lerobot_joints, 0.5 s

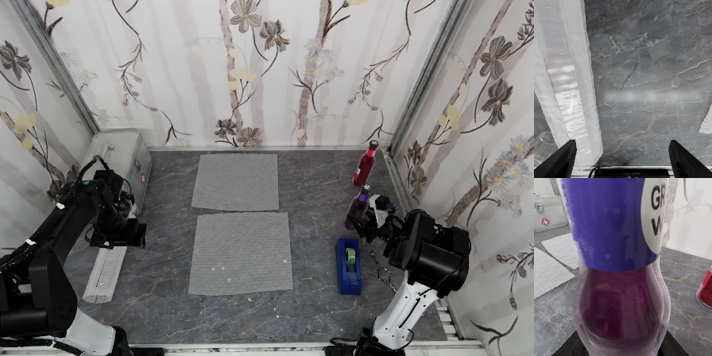R joints -29 111 37 49 -68 -22, 393 -342 86, 74 65 -18, 65 -76 -3, 53. L joints 6 90 71 -71 2 4, 272 330 116, 0 -1 -100, 0 -100 1, 84. Camera -120 -48 891, 63 -1 -78, -1 -100 1
{"right_j1.pos": -29.0, "right_j2.pos": 111.3, "right_j3.pos": 37.0, "right_j4.pos": 48.8, "right_j5.pos": -67.6, "right_j6.pos": -21.9, "right_grip.pos": 56, "left_j1.pos": 5.6, "left_j2.pos": 90.4, "left_j3.pos": 70.8, "left_j4.pos": -70.6, "left_j5.pos": 1.8, "left_j6.pos": 4.2, "left_grip.pos": 89}

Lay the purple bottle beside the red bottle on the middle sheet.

{"right_j1.pos": -28.6, "right_j2.pos": 105.2, "right_j3.pos": 38.3, "right_j4.pos": 42.7, "right_j5.pos": -66.5, "right_j6.pos": -21.5, "right_grip.pos": 32, "left_j1.pos": 5.6, "left_j2.pos": 90.2, "left_j3.pos": 70.8, "left_j4.pos": -70.6, "left_j5.pos": 1.8, "left_j6.pos": 4.2, "left_grip.pos": 89}
